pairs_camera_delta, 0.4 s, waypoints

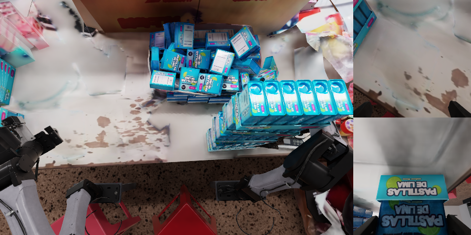R 353 83 790, -57 29 77, 6 95 -32, 81. L -481 75 650, -33 -26 91, 84 -52 16, 91. Camera 844, -1 -31 -95

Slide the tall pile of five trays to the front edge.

R: position x=+44 y=-7 z=+4 rotation rx=+1.2 ry=+3.6 rz=-3.1 grip=-17 | L: position x=+0 y=+0 z=+0 rotation rx=+0.0 ry=-0.1 rz=+0.1 grip=+1
